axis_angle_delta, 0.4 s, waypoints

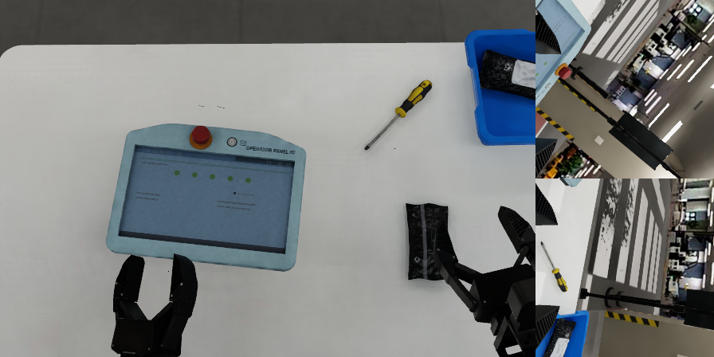R 395 -220 274, 94 20 -26, 23 -97 7, 78. L 353 209 244, 99 -10 7, -12 -79 60, 85. Camera 138 58 1154, 33 0 -94, 0 -100 0

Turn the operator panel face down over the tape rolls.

right position: 0.7 3.7 -1.5; rotation: -0.10 0.89 0.44 6.5; gripper: 6.8
left position: -2.3 -1.1 -1.8; rotation: -0.95 0.25 -0.19 16.6; gripper: 7.7
